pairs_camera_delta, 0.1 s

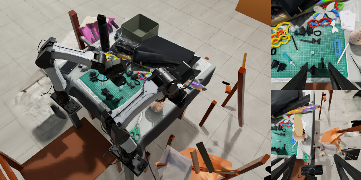R 176 27 906, 29 23 93, 74 56 -37, 95. L -84 -57 1178, 34 24 91, 66 63 -41, 52. Camera 1060, 0 -59 -81

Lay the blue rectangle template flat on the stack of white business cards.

L: position x=+57 y=+48 z=+10 rotation rx=+1.9 ry=+1.8 rz=-4.2 grip=-1
